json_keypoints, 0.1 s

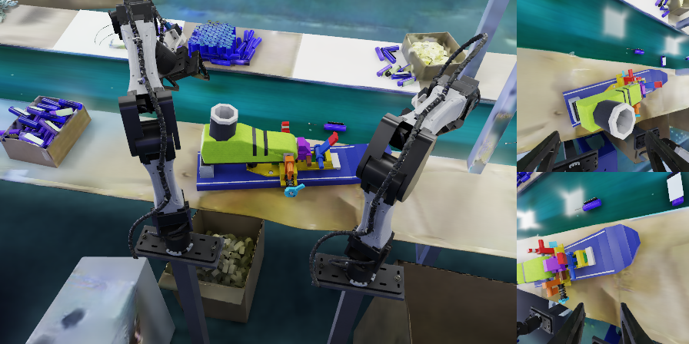R 281 -268 189, 40 43 -81, -2 -88 -48, 38. L 283 242 288, 40 -42 -81, 1 -89 46, 89. Camera -579 -89 970, 66 12 -74, 19 -98 0
{"right": {"points": [232.6, -320.0, 285.8, 281.4, -242.7, 202.8, 280.4, -293.8, 175.0]}, "left": {"points": [235.2, 292.3, 385.5, 283.6, 193.5, 312.9, 282.9, 289.9, 262.7]}}

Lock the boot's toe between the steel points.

{"done": true}
